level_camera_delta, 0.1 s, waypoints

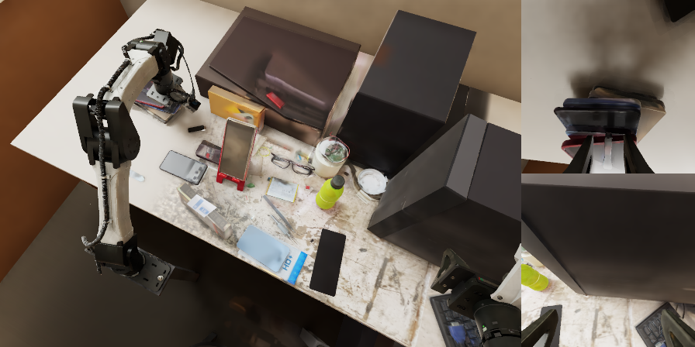R 372 489 36, 35 56 75, 91 -1 -42, 94. L -304 727 580, -19 96 20, -44 10 -89, 28. Camera 794, 0 92 40, 100 0 0

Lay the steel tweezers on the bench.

R500500500 L500500500499500500472
